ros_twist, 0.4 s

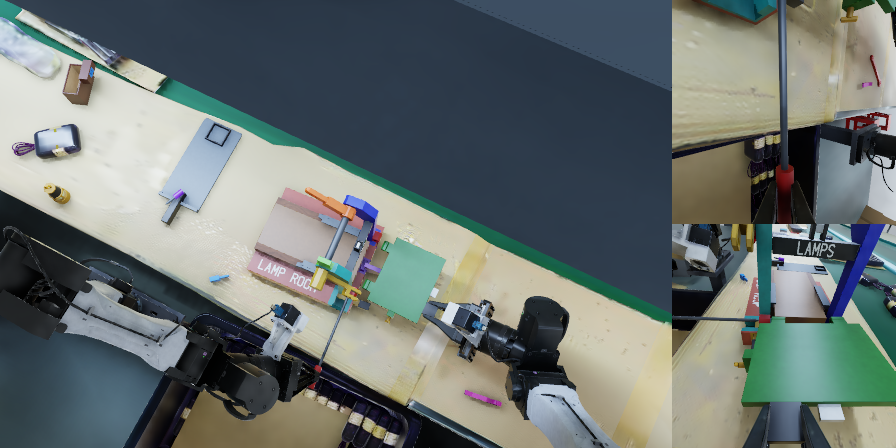R 245 -122 80, 2 94 -34, 100 1 9, 22. L 55 18 53, 31 -65 -69, 6 -71 70, 11. Camera 64 -26 1053, 24 12 -96, 45 -89 0

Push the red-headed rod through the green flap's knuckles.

right_twist: {linear: {x: 0.000, y: 0.000, z: 0.000}, angular: {x: 0.00, y: 0.00, z: 0.00}}
right_gripper: {position: 0.000}
left_twist: {linear: {x: 0.000, y: 0.001, z: 0.000}, angular: {x: 0.00, y: 0.00, z: 0.00}}
left_gripper: {position: 0.000}
